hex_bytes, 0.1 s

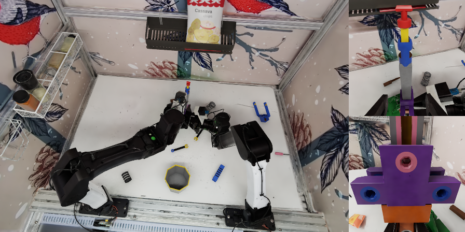R 60 822 504, -94 -1 34, 34 1 94, 16. L 43 657 457, 33 27 90, 94 1 -35, 45. Camera 935, 1 85 53, 100 -1 0

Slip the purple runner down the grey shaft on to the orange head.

800800800800800800FFF8008008008008008007E4
